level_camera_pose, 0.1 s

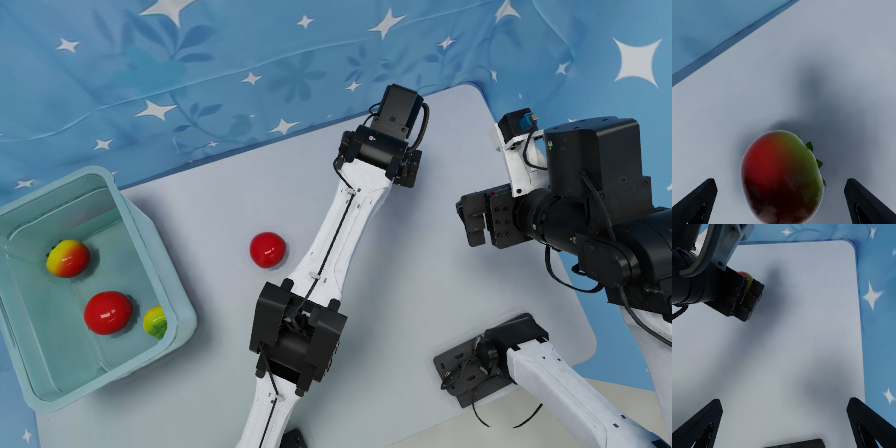R 215 510 174, -14 87 47, 96 0 28, 94. L 77 691 312, 9 92 39, 97 2 -25, 94. Camera 754, 0 96 26, 100 0 0
R554628293486587547596500528094 L519673328509592539597502475094

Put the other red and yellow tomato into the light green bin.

L520680330509592538596502473093
